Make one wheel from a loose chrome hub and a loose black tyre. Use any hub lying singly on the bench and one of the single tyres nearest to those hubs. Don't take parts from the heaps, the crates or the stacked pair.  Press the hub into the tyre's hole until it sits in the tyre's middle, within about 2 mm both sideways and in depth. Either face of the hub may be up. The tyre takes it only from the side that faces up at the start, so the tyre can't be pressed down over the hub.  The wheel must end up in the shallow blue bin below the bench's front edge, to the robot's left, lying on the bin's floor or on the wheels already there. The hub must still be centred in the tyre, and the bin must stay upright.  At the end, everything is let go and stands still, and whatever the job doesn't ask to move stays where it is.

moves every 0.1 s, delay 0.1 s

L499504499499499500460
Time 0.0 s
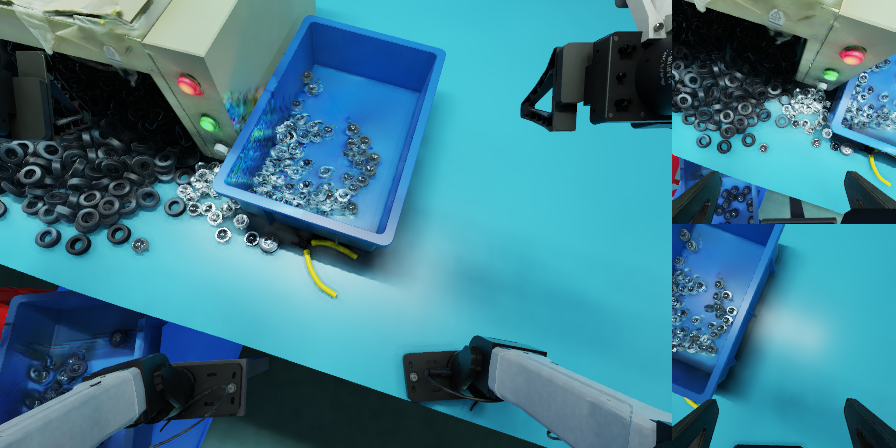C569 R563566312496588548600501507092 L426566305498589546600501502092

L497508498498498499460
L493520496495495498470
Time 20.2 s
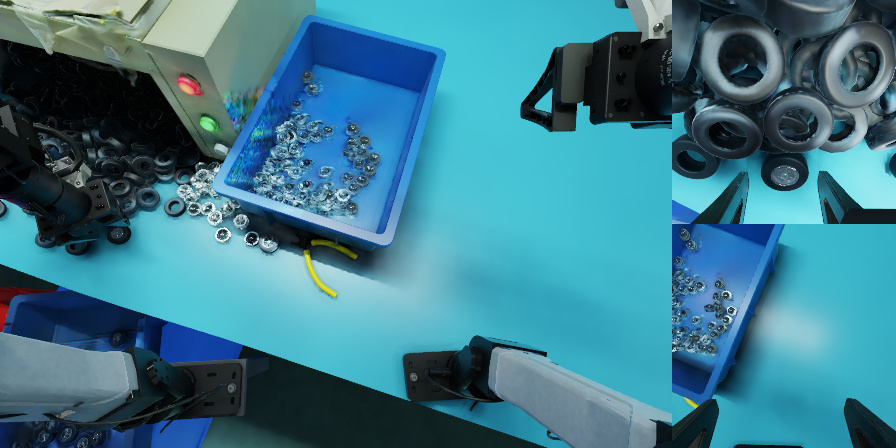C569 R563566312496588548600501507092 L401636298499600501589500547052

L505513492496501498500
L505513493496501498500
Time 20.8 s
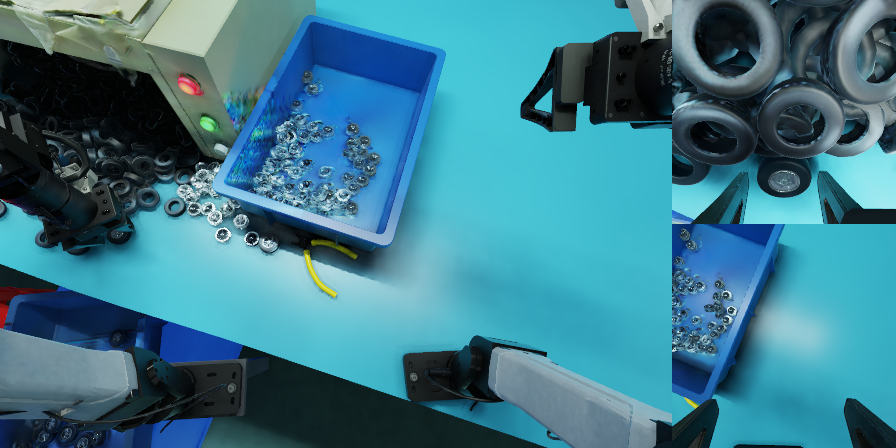C569 R563566312496588548600501507092 L402640297501600498589500547052

hold
hold
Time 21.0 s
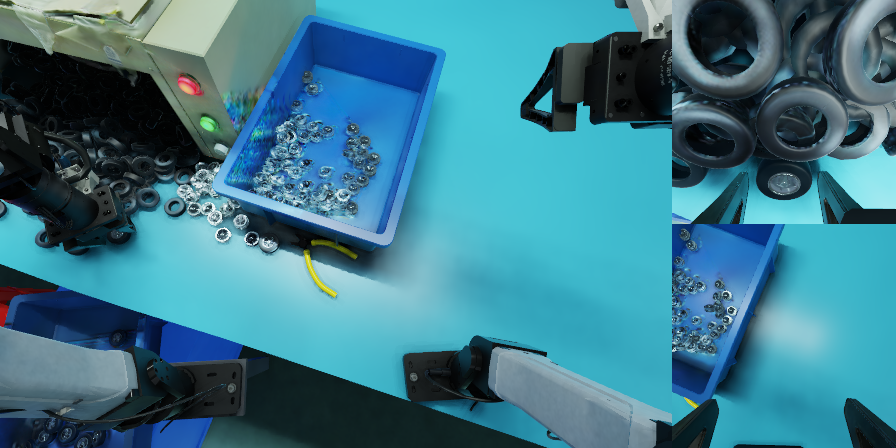C569 R563566312496588548600501507092 L402640297501600498589500546052

hold
L500500500500500500476
L500500500500500500476
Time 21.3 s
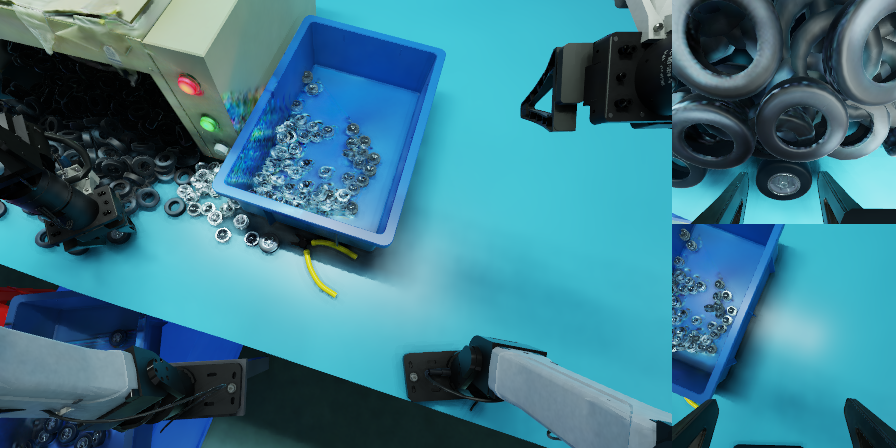C569 R563566312496588548600501507092 L402640297501600498589500546040

L500500500500500500488
L500500500500500500491
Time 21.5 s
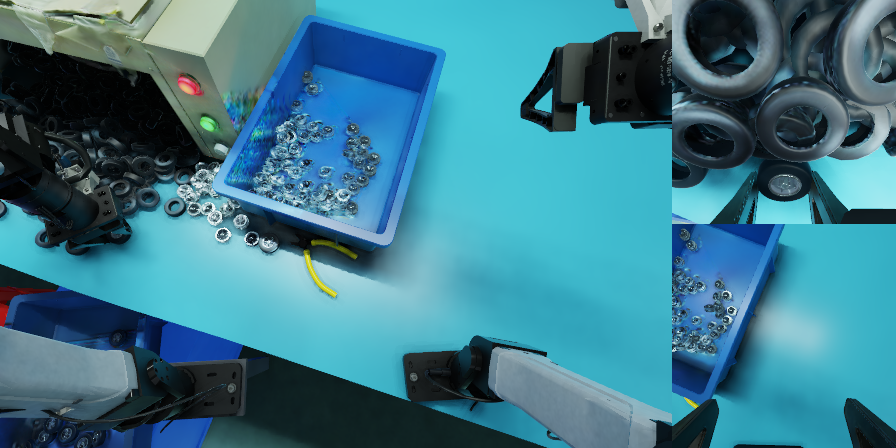C569 R563566312496588548600501507092 L402640297501600498589500546038

L500500500500500500491
L500500500500500500491
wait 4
L500495500
L500491500
L499477500
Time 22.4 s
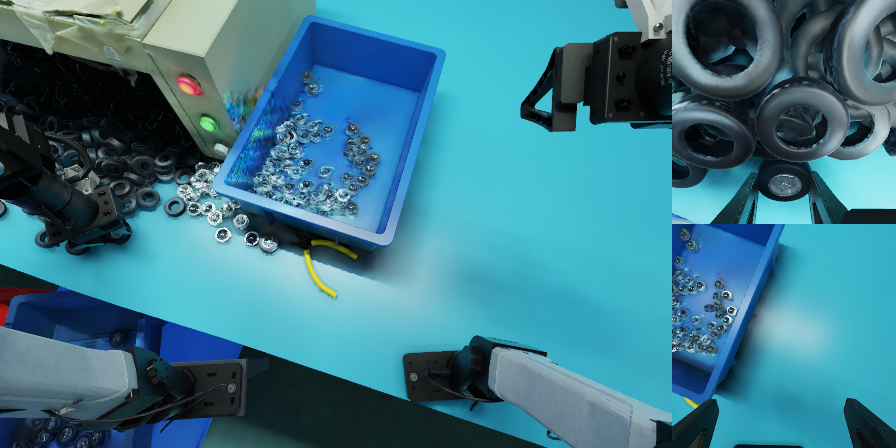C569 R563566312496588548600501507092 L402640296501600497589500546037

L497464502
L484455493505498503490
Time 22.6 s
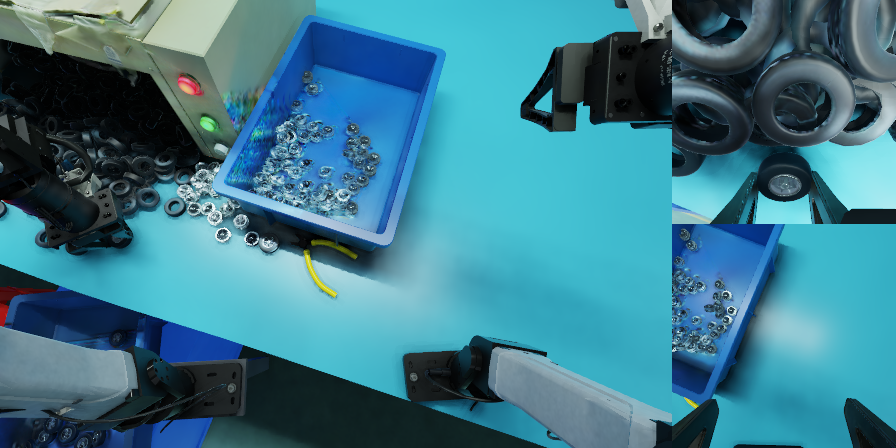C569 R563566312496588548600501507092 L404638293505600492589500546037

L473450482508495505490
L462460461507492505490
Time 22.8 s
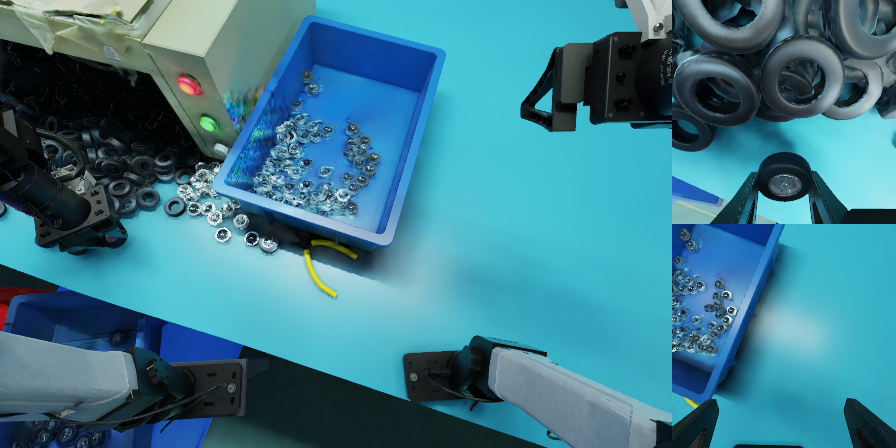C569 R563566312496588548600501507092 L402632290505600493587500549037

L455472449506491505490
L455487439504492503490
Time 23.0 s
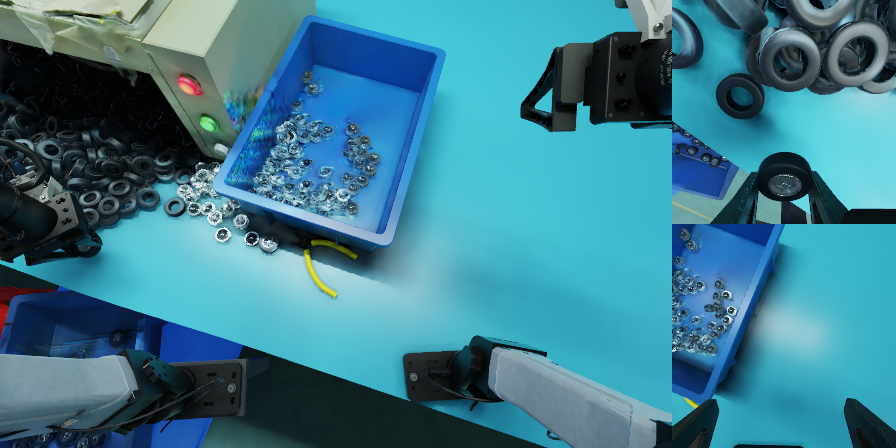C569 R563566312496588548600501507092 L393627283502600497583500556037

L461498432502494502490
L464508432501495501490
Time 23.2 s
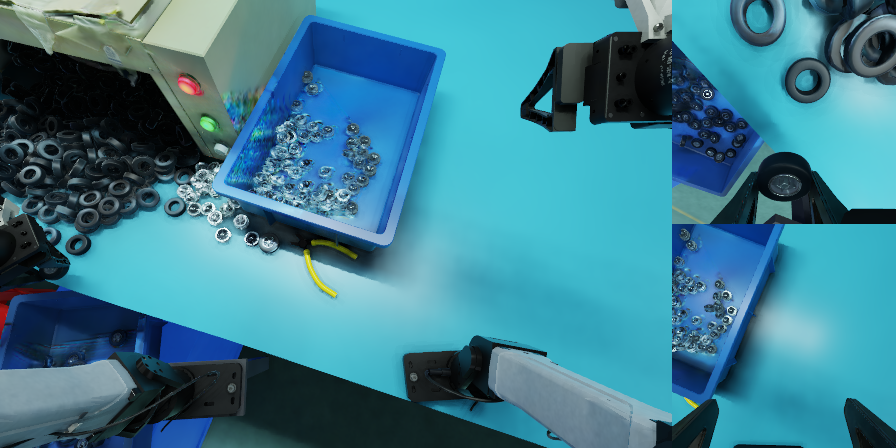C569 R563566312496588548600501507092 L387628271504600497578499563037

L465513435502496502490
L467524440502496503490
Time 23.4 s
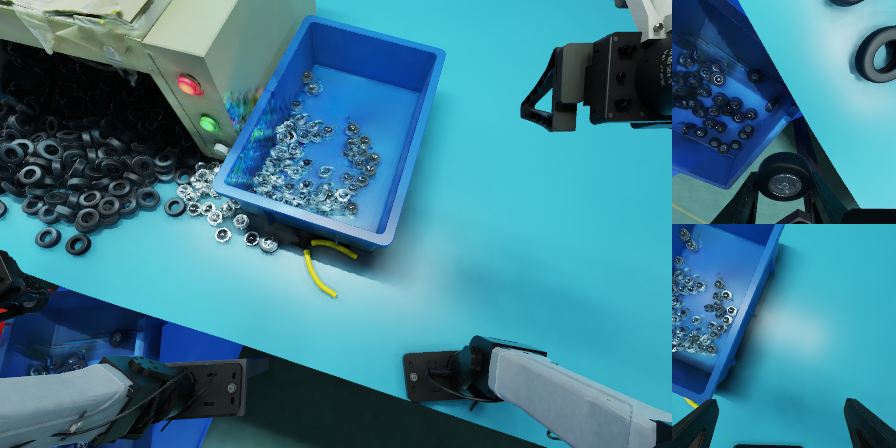C569 R563566312496588548600501507092 L380630259503600498573499568037

L472537443501496502490
L483555454500496499490
